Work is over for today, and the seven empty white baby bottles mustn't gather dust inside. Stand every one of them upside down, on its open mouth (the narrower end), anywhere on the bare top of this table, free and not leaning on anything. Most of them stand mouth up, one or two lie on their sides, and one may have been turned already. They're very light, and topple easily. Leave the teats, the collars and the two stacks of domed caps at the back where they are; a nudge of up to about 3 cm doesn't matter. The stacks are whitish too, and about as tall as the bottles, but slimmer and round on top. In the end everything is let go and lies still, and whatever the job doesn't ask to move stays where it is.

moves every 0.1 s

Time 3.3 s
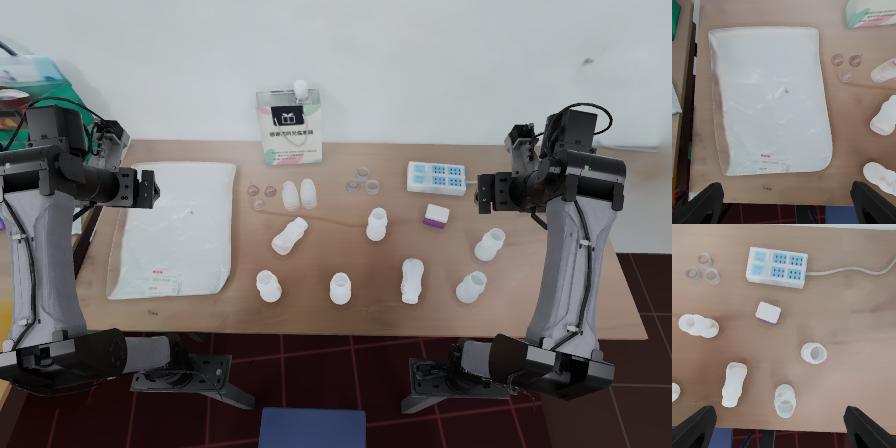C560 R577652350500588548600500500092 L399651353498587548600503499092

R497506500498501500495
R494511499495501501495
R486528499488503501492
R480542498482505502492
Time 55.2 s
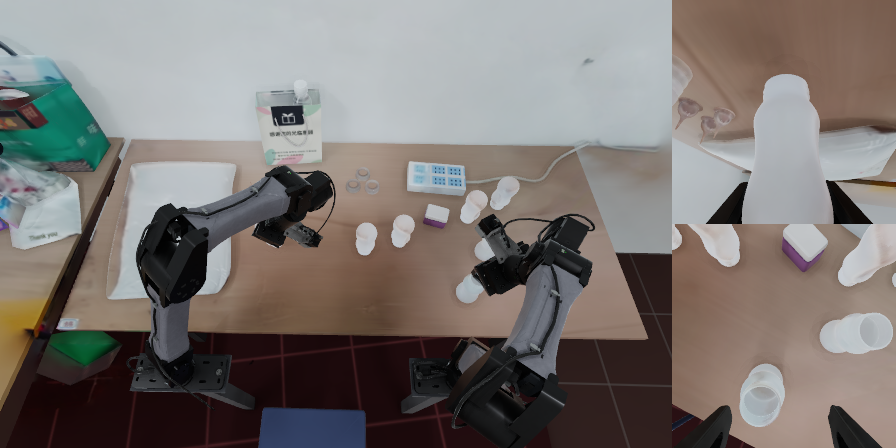C560 R581695333484588545589493546070 L452703362453585526468512406053

R481514489498493509500 L479494490491509519500
R483510491498496509500 L482493491492507515500
R485506492499497508500 L484492491493505513500
R485505493499498508500 L485492490493504512500
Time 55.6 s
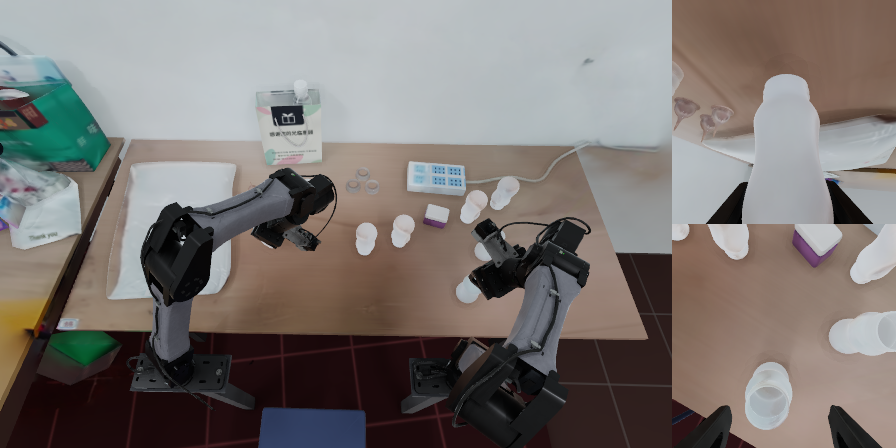C560 R580697332482588543587494548070 L451703363450582527464509407053

R485505493499498508500 L485493489492504511500
R485504493499498508500 L485493489492503510500
R488502494499498507500 L485492489492503510500
R491500495499499505500 L486493490493502509500
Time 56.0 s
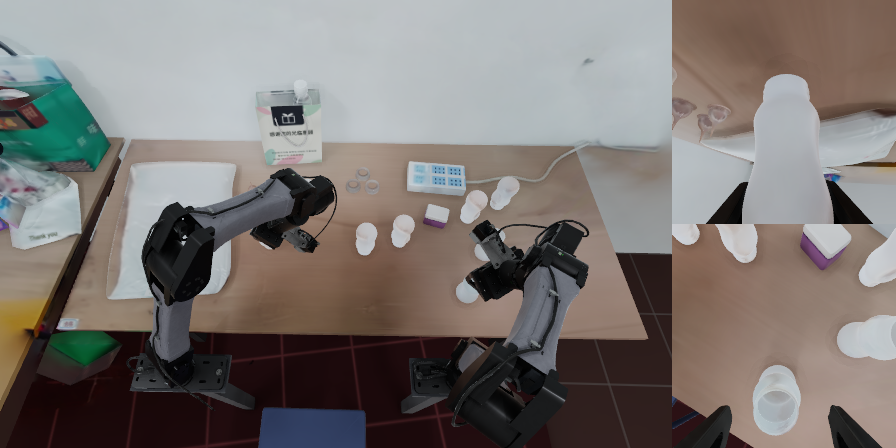C560 R578698332478587543587498549070 L450702362447581527462506408053

R493501496499499504500 L488494491494502508500
R495501496 L491495492495501506500
R498501497 L493497493497500504500
L496498496498500502500
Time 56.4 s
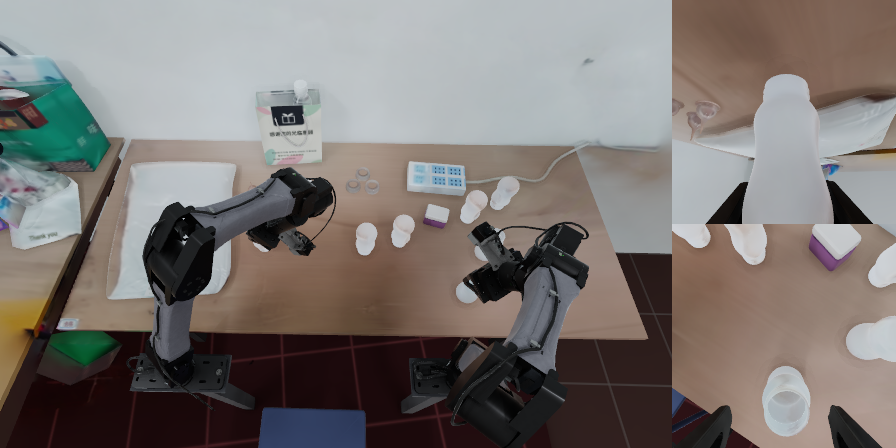C560 R576698331475587542586501550070 L448701360443579524461500408053

L498499497
hold
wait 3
R502505500 L500508499
R504510500 L500515498
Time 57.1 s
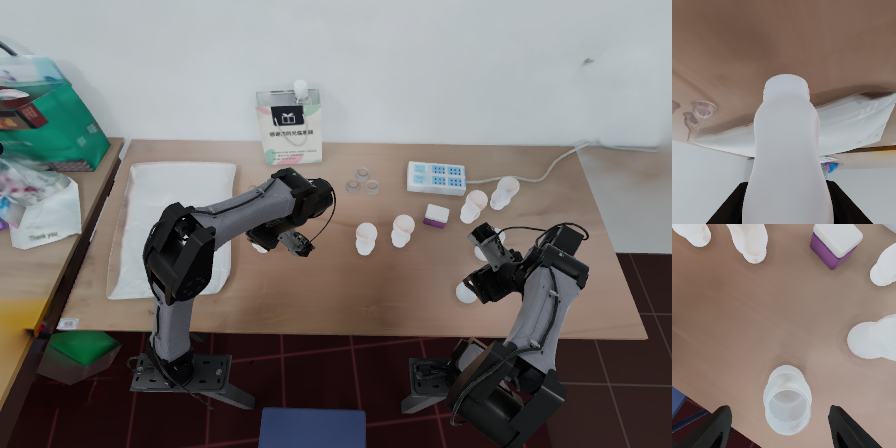C560 R576699330474587542587502550070 L447701359442578523461498408053

R505522500 L500521498
R507532503 L502525500
R507535506502500498500 L504521502502499497500
R509532510504499496500 L504519503502499497500
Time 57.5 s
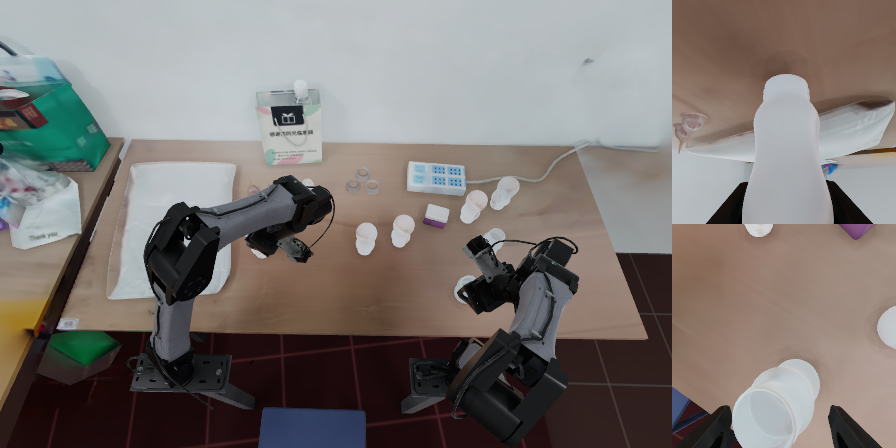C560 R575710327471588537587507549070 L446706358442578523460497408053

R510521512506499495500 L504514503502499497500
R511513513506500495500 L504511503502499497500
R510505512506500495495 L503509502
R509501511505500496495 L502509502
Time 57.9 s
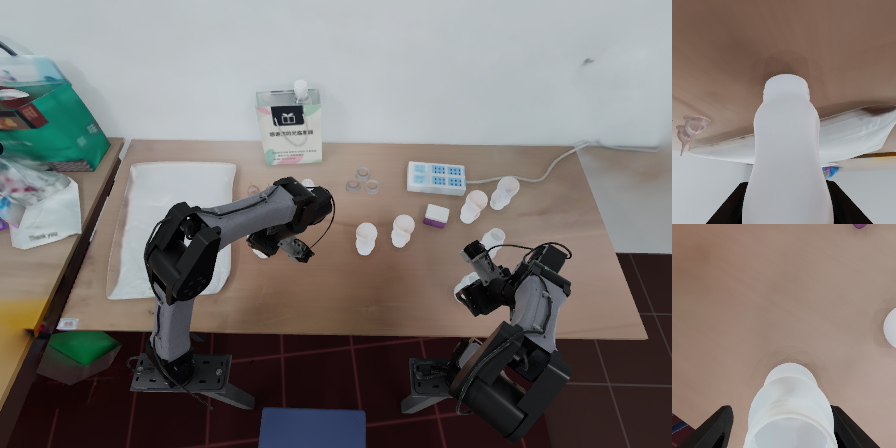C560 R576714328473588539586505550067 L447707359443578524460499408053

R507500509504500497492 L502509501501499498524
R506500507503500497492 L502508501501499498524
R505500506503500498492 L502507501500499499514
R505500506502500498492 L502505501
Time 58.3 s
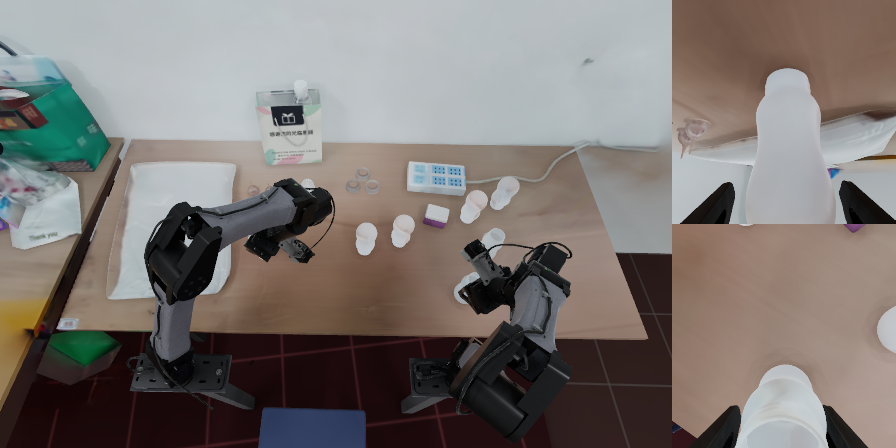C560 R577714329474588540587503550058 L447708359443579524460499408076

R504500505502500498492 L501504500
R503500504501500499492
R502499502501500499492
R501500501500500500492
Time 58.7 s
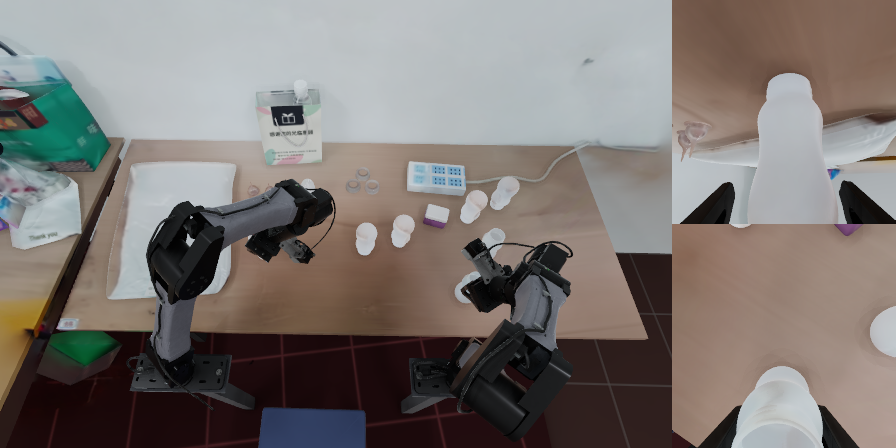C560 R578714330475587542587501550050 L447709359443579524460499408076

R500499501500500500495
R500499500500500500495
R500499500500500500506 L500494499
L500488499
L500473500500499499500
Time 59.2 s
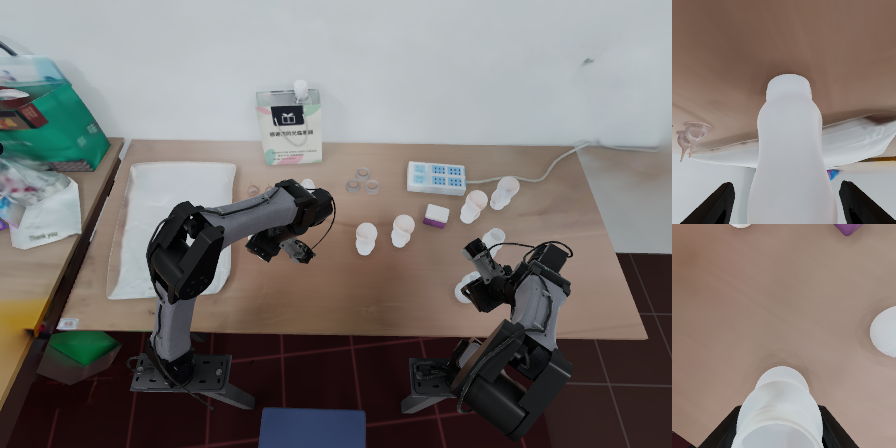C560 R578714330475587542587501550050 L447709359443579524461499408076

L500457500
L501450501502495495500
L499448499503491492500
L499460498506483485516
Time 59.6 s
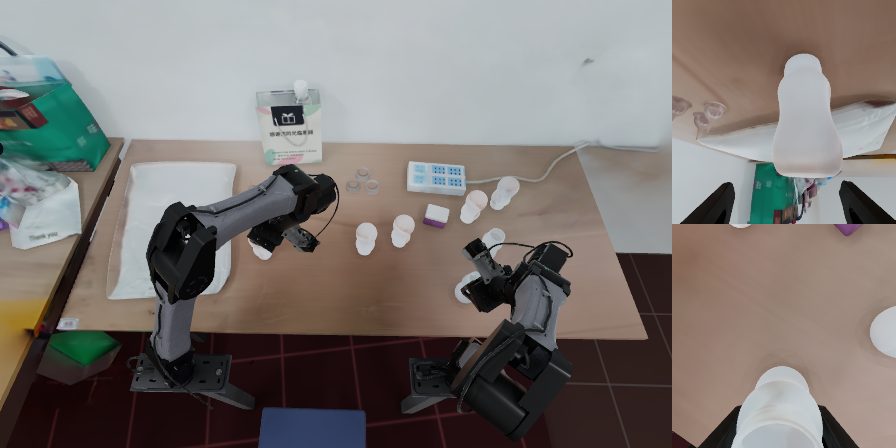C560 R578714330475587542587501550050 L451699361446581523465504406080

L498469499508476479516
L500478501511471474508
L506482504513469471500
L512485507515468468500
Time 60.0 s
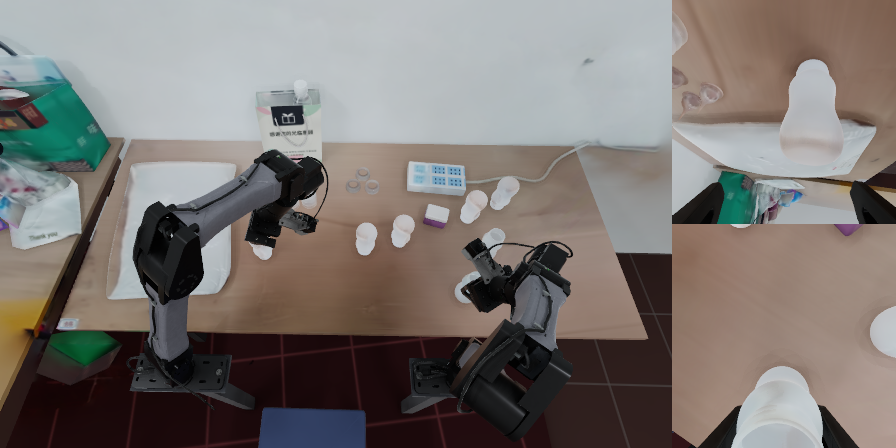C560 R578714330475587542587501550050 L450696362458589517493516401092

L515487510516467466500
L515489511515467465500
L517488514515467464500
R501495501 L520485517514467463500
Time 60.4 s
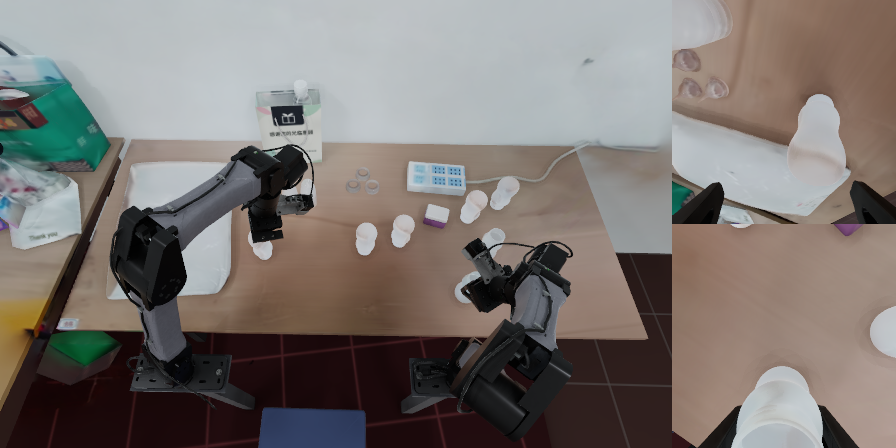C560 R578714330475587542587501550050 L451697363478596517531524408092

R501491501500501501500 L522482520514467462500
R496480504499502505500 L523479522513467461500
R490471506498503509500 L522478523513467460500
R475465511496505516500 L523475523512468460500
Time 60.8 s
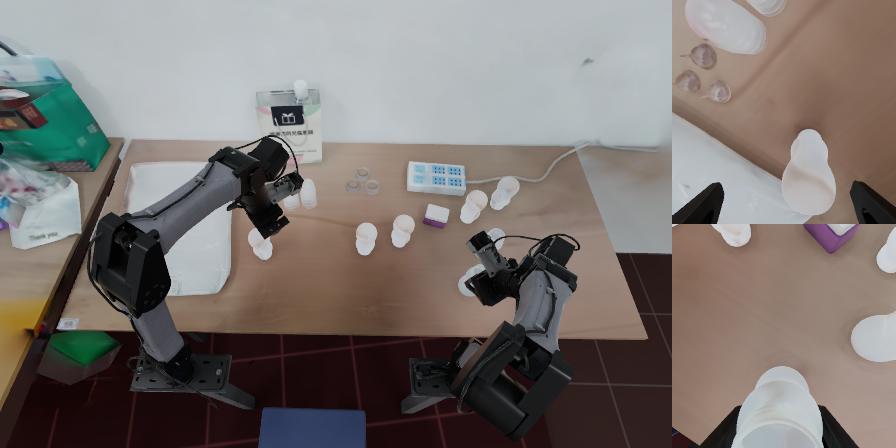C560 R578708333474586544587501549050 L454697367500598520566515426092

R462465514494506522500 L524472525513469459500
R450466517491508527500 L523467525512470457500
R447467520490510529500 L522463525511471456500
R446466522489512530500 L520458525510473455500
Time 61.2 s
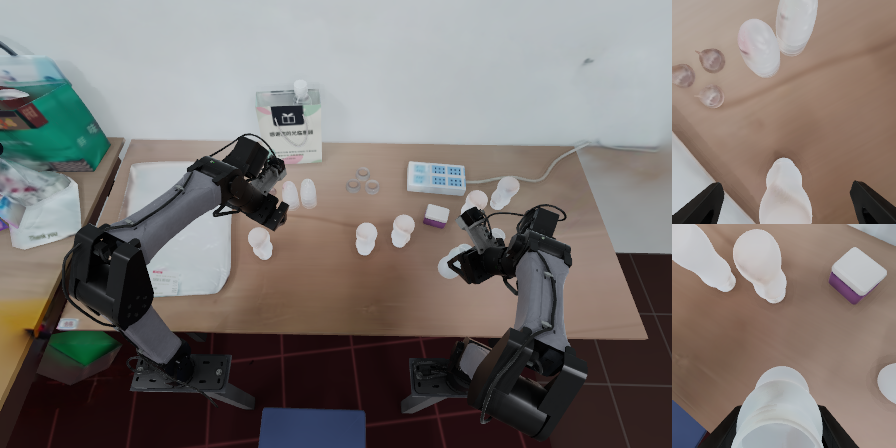C560 R564697340458581542585520548050 L456696370523593529587493452092

R447466524489514530500 L520454525510475454500
R446467524488514531500 L518451523509477453500
R446468525489514532500 L517448522509478452500
R445469528490515532500 L515444518508480451500
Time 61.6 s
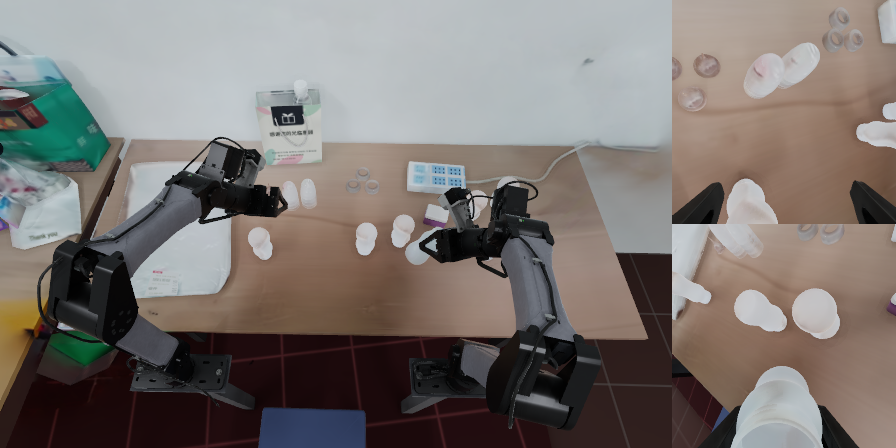C560 R547688346440571536580548537050 L457692373546580539589460478092

R443469531492515533500 L513442514508483450500
R442468533493515533500 L509438509507486449500
R442469534493515534500 L506435504507489448500
R442473533492515534500 L503435495506493448500
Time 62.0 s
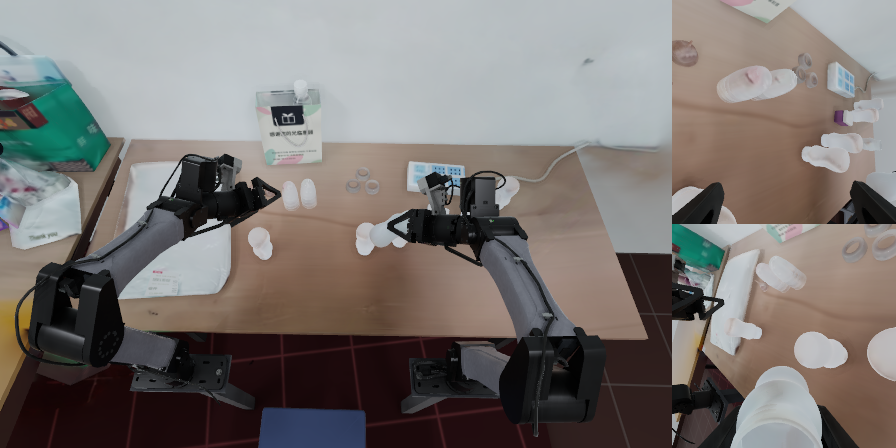C560 R527681352426555538565572524050 L456687373566558548566425500092

R443474534492514535500 L501436486506497449500
R443475535493515535500 L499441474505502450500
R445475536495515535500 L497444465506507452500
R446477536496516535500 L506447468508510459500
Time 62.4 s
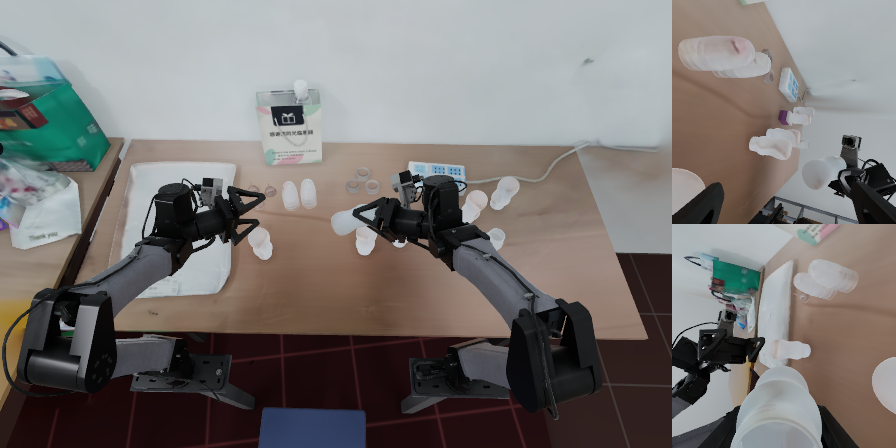C560 R507679358415537538542590507050 L453685364581530550526404514092

R449477539498518536500 L516447474510511465500
R456476537500518534500 L527447489514509476500
R464473534501518532500 L534455499515508484500
R477469528504517527500 L529463504514505490500
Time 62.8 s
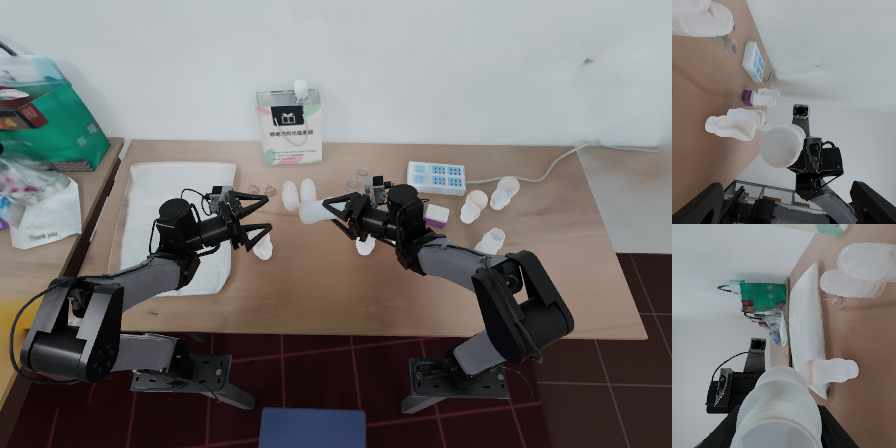C560 R491680364412519544519598494050 L461680360590511543506401515092

R487469523505515522500 L521466509514501493500
R496472518506512516500 L511464512515498495500
R500477514506510512500 L507464512516497495500
R502482511505508509500 L503467510515497496500
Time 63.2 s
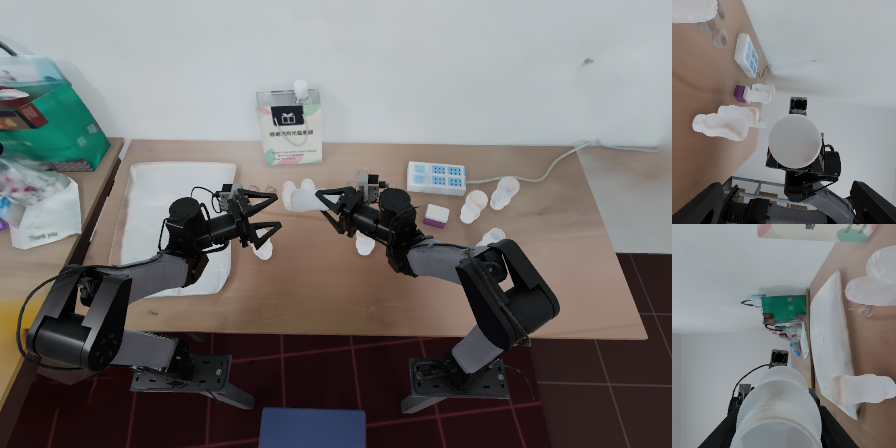C560 R487676367414509550507600494050 L465678361590509542503401514092

R502486509505507506500 L502471508514498496500
R502488508504506505500 L502471507514498497500
R502489507504505504500 L502471506514499497500
R502490507504505504500 L502471506513499497500
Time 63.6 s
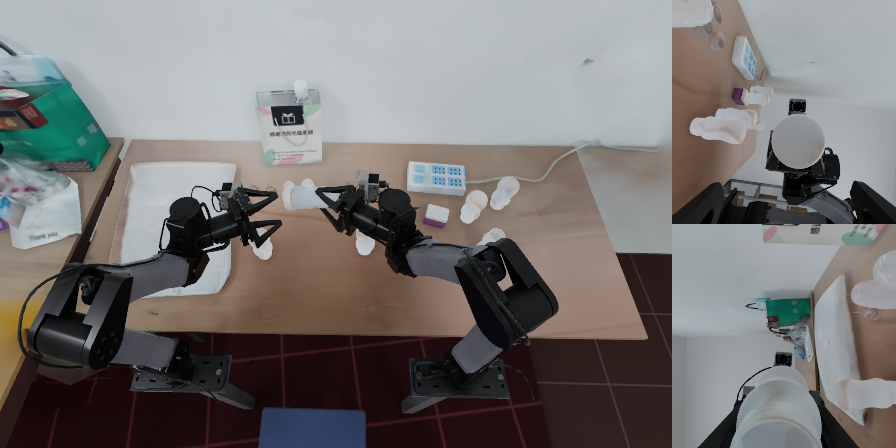C560 R487675368415507552504600494050 L465677362590507543502401511092

R502491506504504503500 L501473505512499497500
R502492504504503503500 L501480502510499498500
R501494502503502502500 L500487500507500499500
R501497500 L500491499505500499500
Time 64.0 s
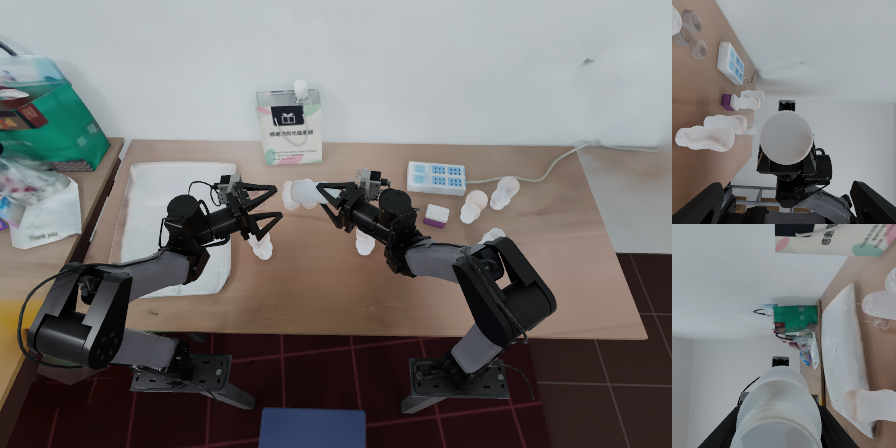C560 R488673370416502555501600498050 L466673363590502544501400504092

L499494500503500500500
R500503499 L499496499
R500504499 L499497499
R500504499
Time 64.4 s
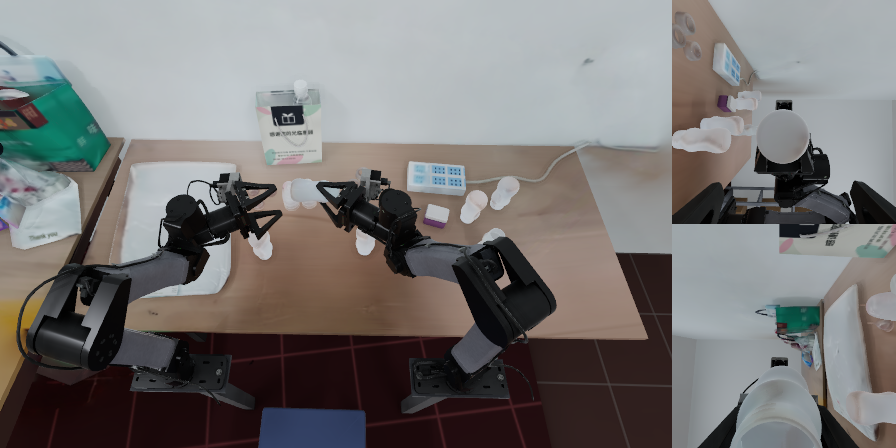C560 R488672370417501555501600499050 L466671363590501544500400502092

R500504499
R500504499 L500502500
R500503499 L500503501
R500503499 L500503500
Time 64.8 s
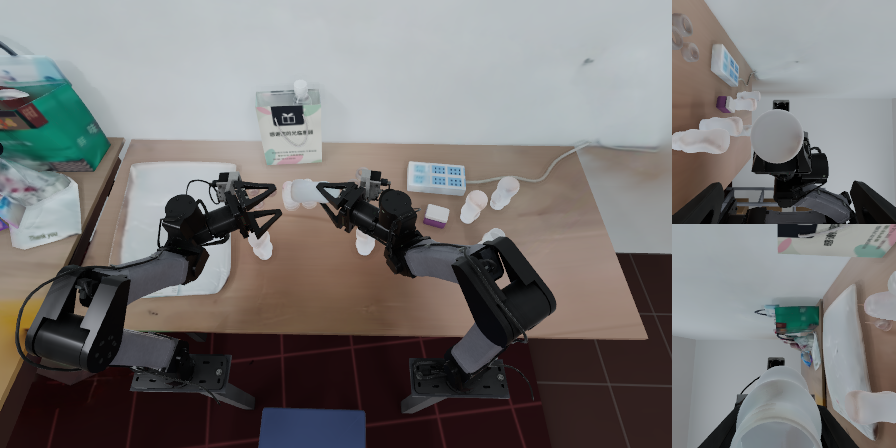C560 R488673370417502555501600498050 L465671363590501544500400500092

R500502499 L500503500
L500503500
L500503500
hold
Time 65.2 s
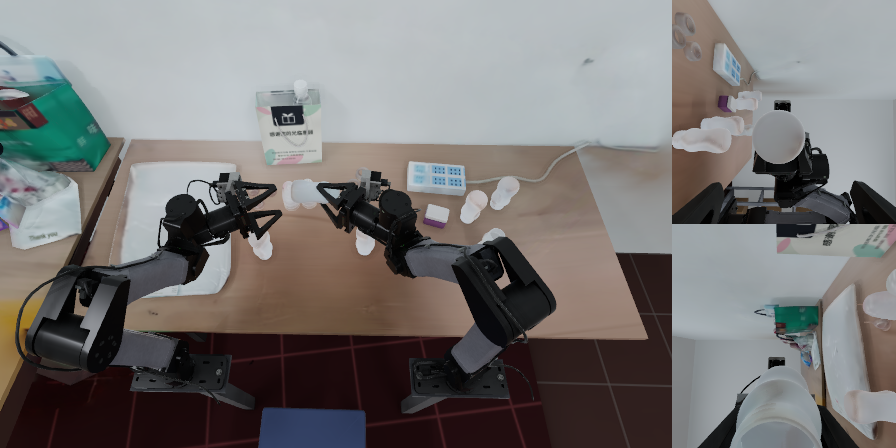C560 R488673370417502555501600498050 L465671363590501544501400502092

hold
hold
L506503504500500500495
L513504507500501500495
L526506514500501500492
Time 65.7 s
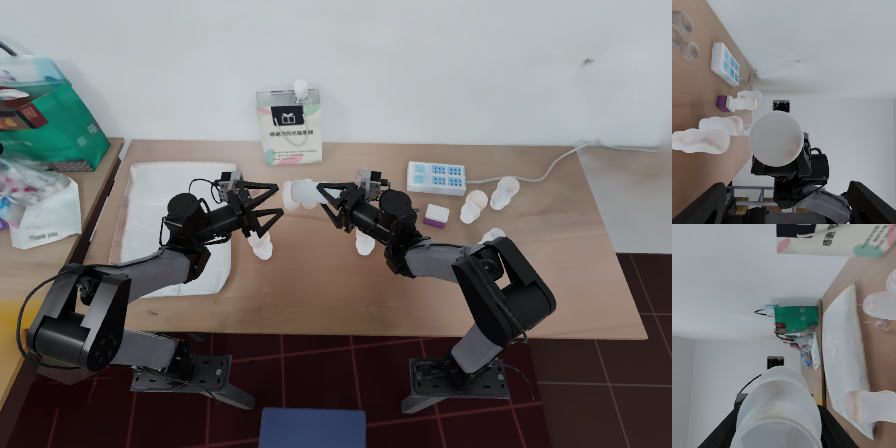C560 R488673370417502555501600498050 L468671364590501543501400502086

L534509519499500500492
L534508520500499500492
L529504519501498500492
L520502516502497499494
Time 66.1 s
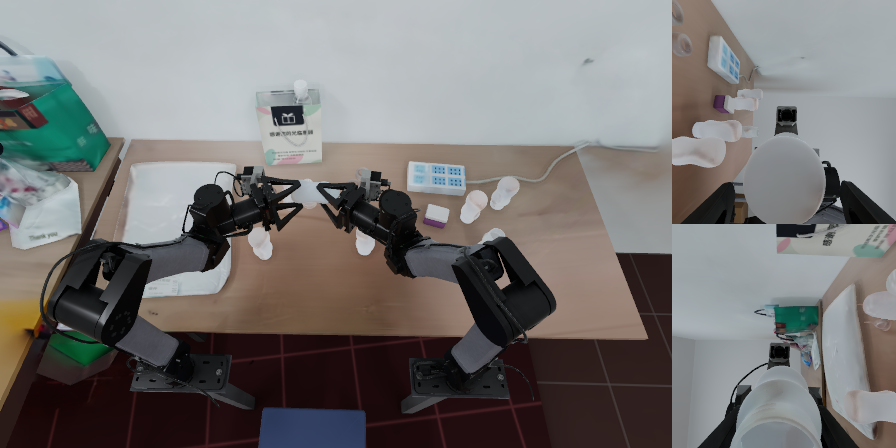C560 R488673370417502555501600498050 L478672368591503541502400503075

L514502513502497499500
L508505508
L505504506
L503503504501499500495
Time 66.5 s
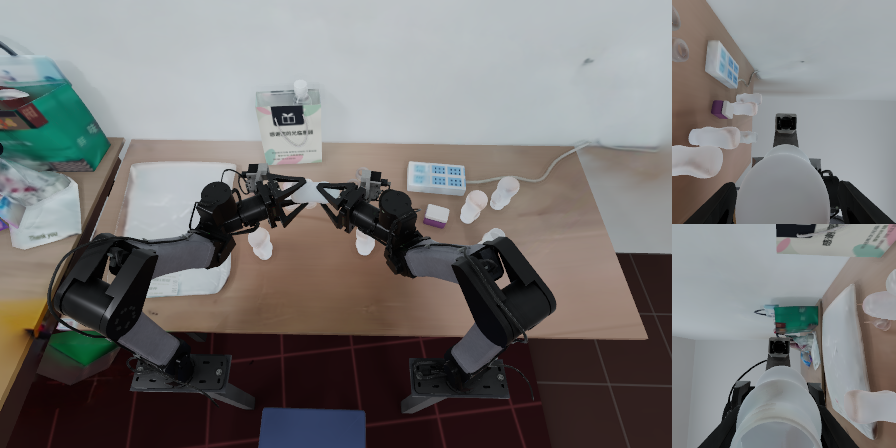C560 R488673370417502555501600498050 L480673370590503543502400503072

L503503504501500500495
L503503503501500500492
L503505503501500500492
L503505502501500500492
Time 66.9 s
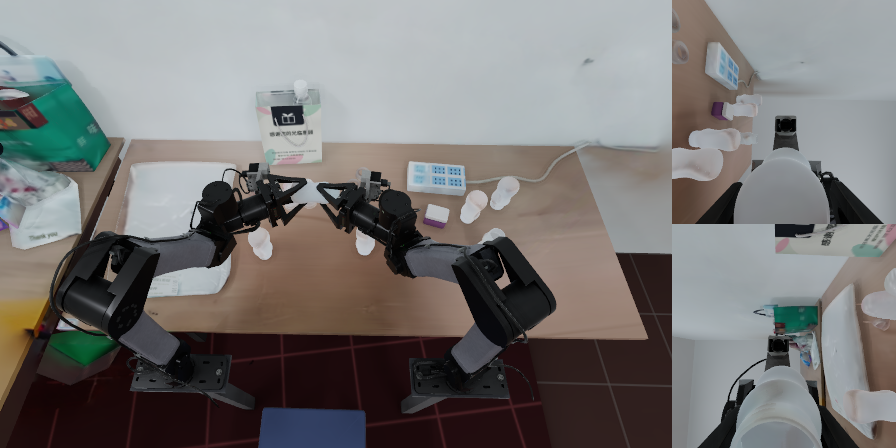C560 R488673370417502555501600498050 L481673371590503543502400503061

L502502501501500499492
L501498500501500499492
L500497500501500499492
L500499500500500500492
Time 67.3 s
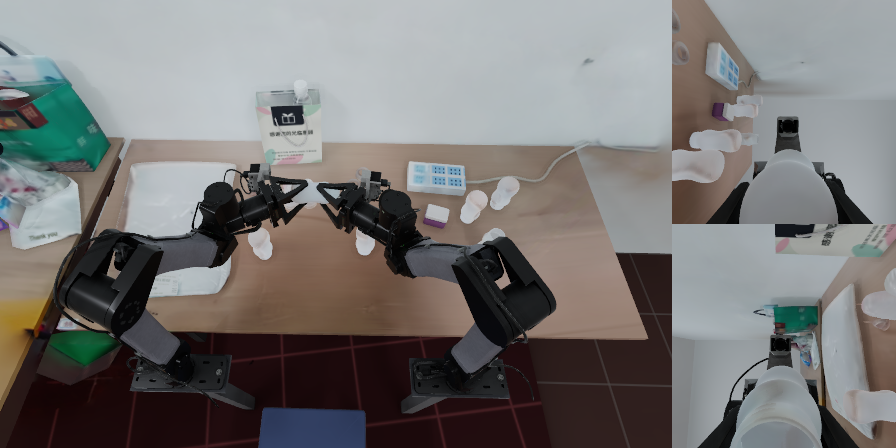C560 R488673370417502555501600498050 L481674371590502543502400502053

L500499500500500500492
L500499500500500500495
L500499500500500500495
R500499500500500500533 L500499500500500500506
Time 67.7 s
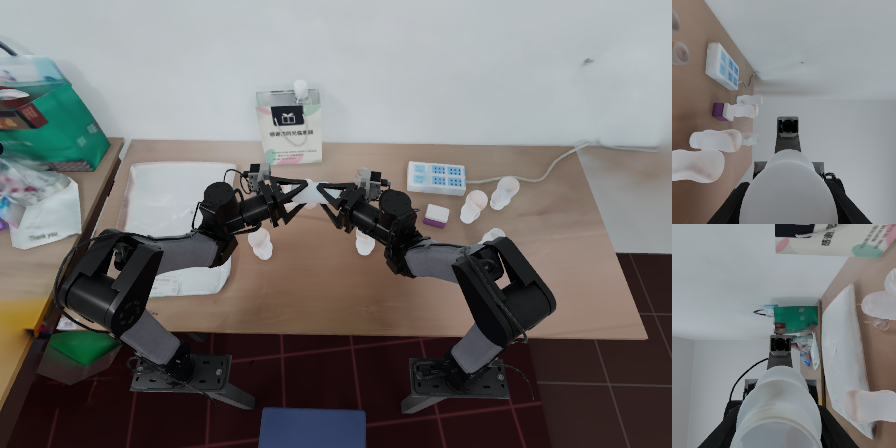C560 R488673370417502555501600498056 L481674371590502543502400502053

R500499500500500500533
R500499500500500500520
hold
R504499497 L497500498
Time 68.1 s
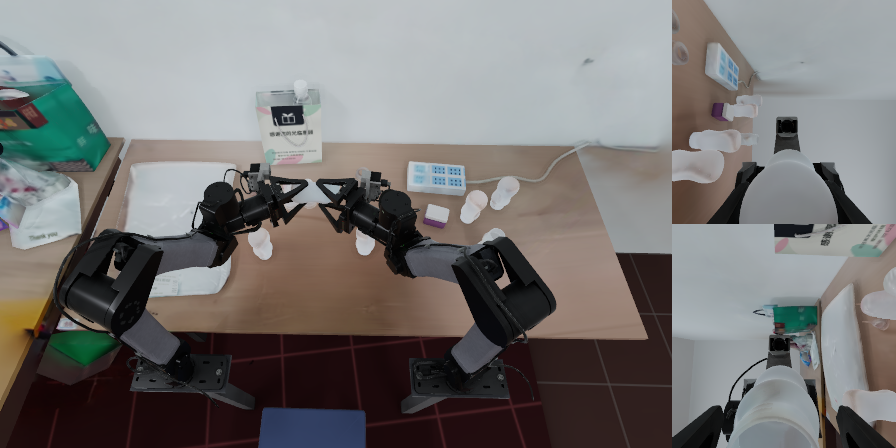C560 R488673370417503555501600497082 L481674371590502543502400502053

R508499495 L493500496
R520500496499501496500 L488502492502501504500
R530497498500501493500 L484504487503503507500
R545496512499502485500 L483509481506506514500
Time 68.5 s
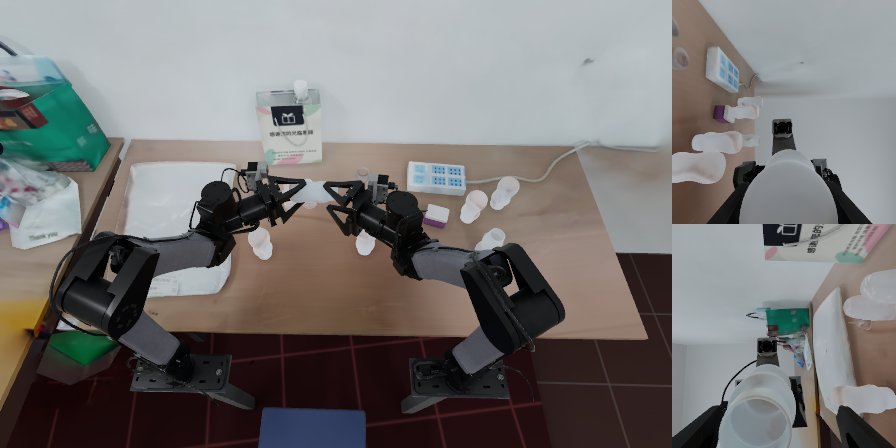C560 R494675370418508557506600495082 L479672371590503544504400498053

R552503523497501477500 L485516477507509520500
R555510529493501470495 L490524474508511526500
R555512529492499467495 L492529473507513529500
R559515516490498467492 L493528474508513530500
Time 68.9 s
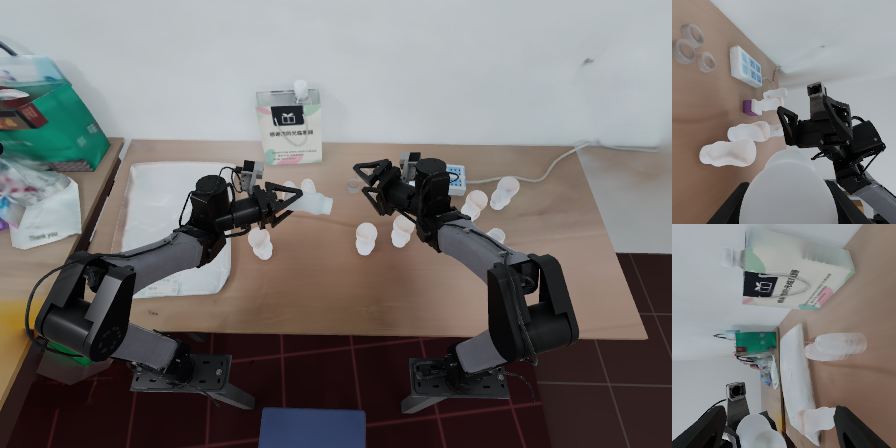C560 R513675383428531563532594490077 L477675366590519539526405486053

R563519506489498467492 L492526473509514530500
R568524495487498469494 L492527471509514530500
R570524489487498470500 L491528471509514531500
R573524488488499471500 L491528470509513531500
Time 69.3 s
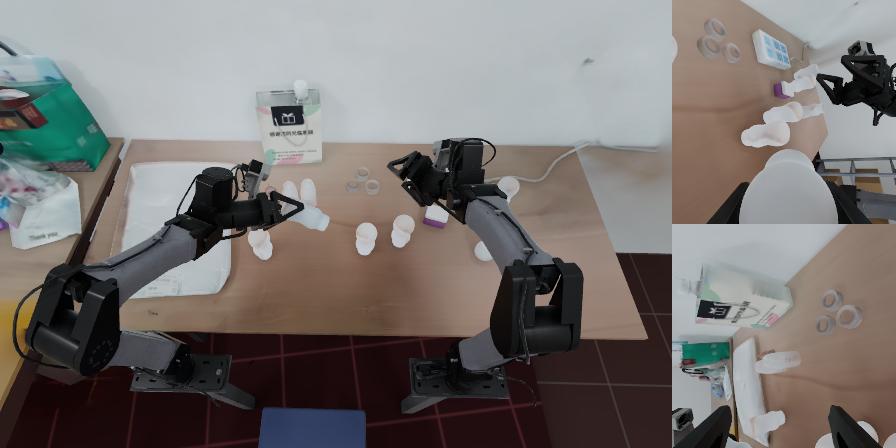C560 R536678385443555562557580482071 L476680361586540532549418470053

R575522489488499471500 L489527471509512531500
R574522486488500471500 L487525472509511531500
R573520482489500471500 L486524473510511531500
R569518471489500471500 L486522474510511531500
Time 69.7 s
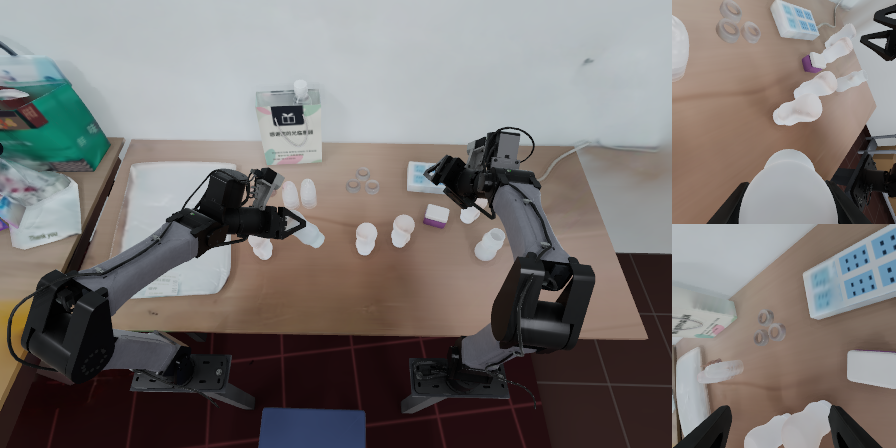C560 R557683384460571559574563475071 L476686356577557529564436457053

R567516464489500471500 L485522474510511531500
R564512455490501471500 L483520475510510531500
R563506448492501471500 L482520476511510531500
R558506445492501471500 L481519478511509531500
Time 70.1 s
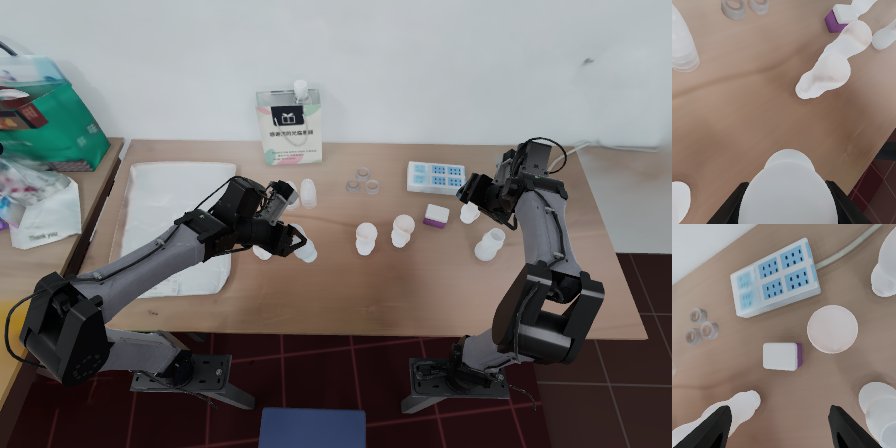C560 R580688372486584553588535468071 L475692349559575529573466440053

R554511446491501472500 L481519480511509531500
R542518458491501474500 L481520484510507527500
R533523467491501477500 L481521488508505524500
R522518481494501481500 L481520492505503519500
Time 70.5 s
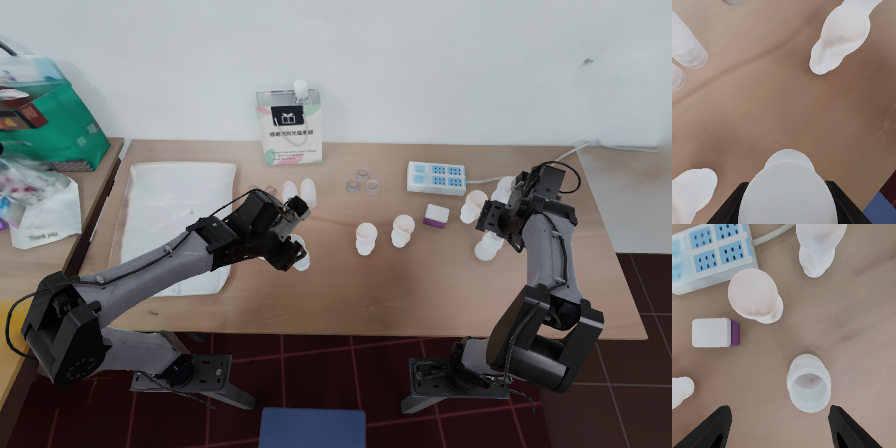C560 R591695359505589544593512465071 L474696345544583534572491431053

R517510494499501484500 L482521493502501515500
R513501501502502488500 L483520493499500512500
R511496504503502491500 L485521492497500510500
R508493505504501493500 L486521490496500509500
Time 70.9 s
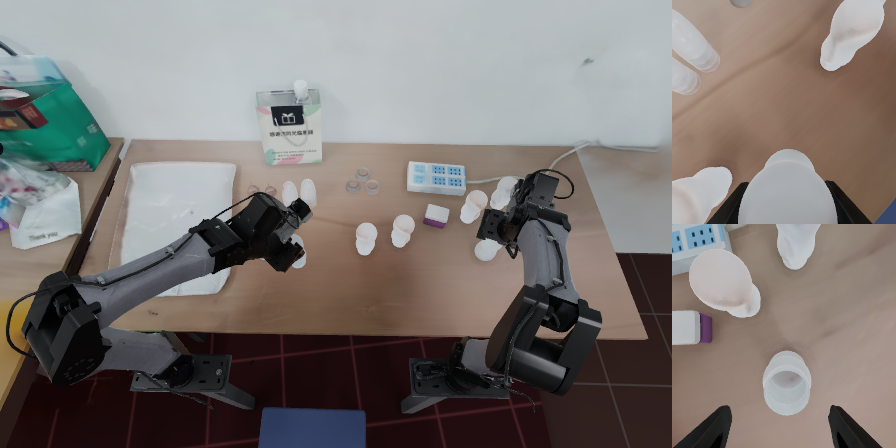C560 R594699357514590542593503464071 L473696346539584539571499430053

R506492504503501495500 L487520490495500508500
R504493502503501496500 L487520489494500507500
R504493502503500497500 L487520489494499506500
R503493502503500497500 L487519489494499506500
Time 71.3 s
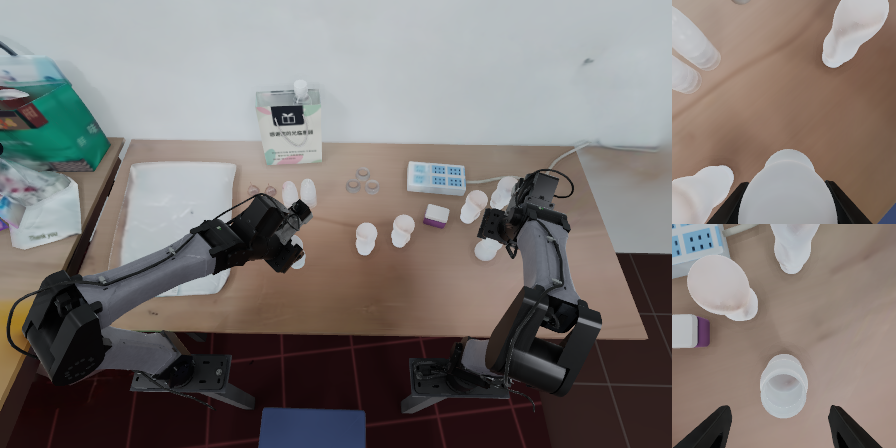C560 R595698357515589543593501464071 L473697346538584539571500430053

R503494502502500498500 L489517490494499506500
R502497501 L492511493496499504500
L495506496497500502500
L497502498
